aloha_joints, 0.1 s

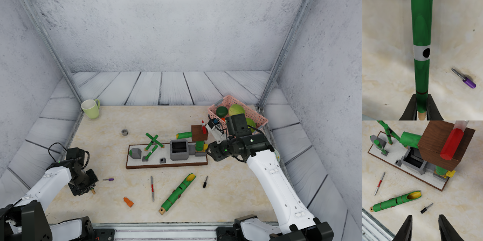R joints 14 68 70 -60 -18 -10, 268 -188 236, 42 41 -81, 51 -85 -17, 34. L joints 10 70 37 -49 -1 -29, 196 342 47, 12 4 -99, 62 -78 5, 13. Camera -127 -64 881, 65 0 -76, -1 -100 0
[0.178, 1.225, 0.640, -0.855, -0.020, -0.498, 0.14, 0.242, 1.186, 1.216, -1.049, -0.312, -0.169, 0.37]

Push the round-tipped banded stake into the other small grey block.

[0.102, 1.302, 0.713, -0.704, -0.056, -0.521, 0.00, 0.379, 1.284, 1.332, -1.108, -0.283, -0.054, 0.37]
